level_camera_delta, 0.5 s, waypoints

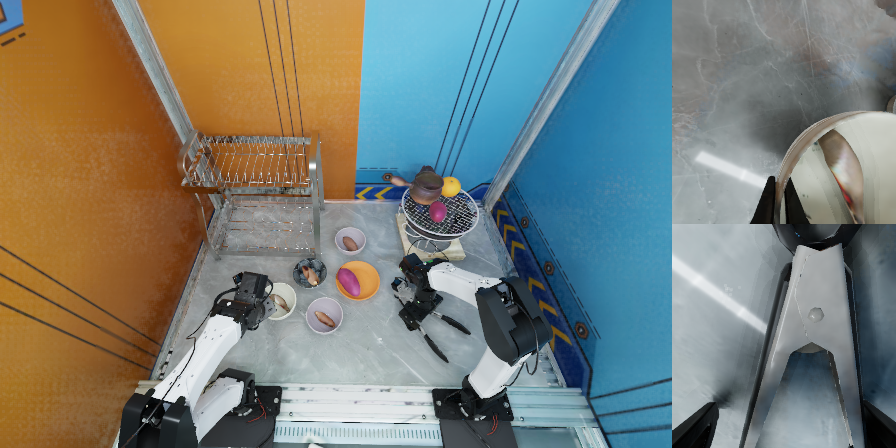R 257 898 346, 9 99 -11, 75 1 67, 94. L -236 835 350, -6 90 44, 86 -18 48, 6. Camera 912, -1 77 63, 100 1 0

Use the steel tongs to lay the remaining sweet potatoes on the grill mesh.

R507501503500500500461 L500526498499500500494
